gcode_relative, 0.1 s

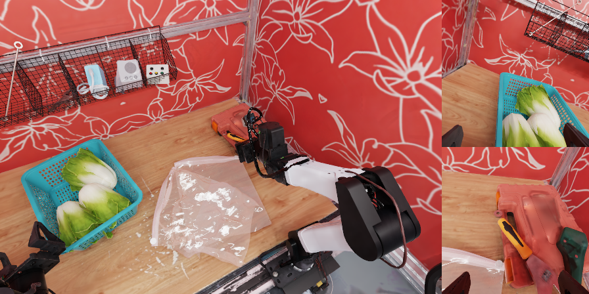R 362 -350 145, 87 -15 -47, -8 -99 15, 83. L 284 293 214, 99 15 -2, 15 -92 36, 94. Camera -88 2 742, 59 -32 -75, -47 -88 1

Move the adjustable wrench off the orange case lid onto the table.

T1 G91 G1 X4.9 Y-3.7 Z-0.9 A0.1 B2.8 C2.7 S72.4
